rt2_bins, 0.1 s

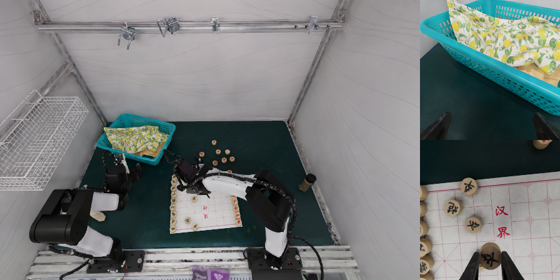R 277 -9 66, 40 5 -91, -1 -100 -6, 25. L 376 330 79, 88 21 -42, 24 -97 1, 93. Camera -127 -52 872, 64 -1 -77, -2 -100 0

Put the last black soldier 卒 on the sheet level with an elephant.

0 122 131 127 128 128 127 200 128 128 128 128 128 128 0
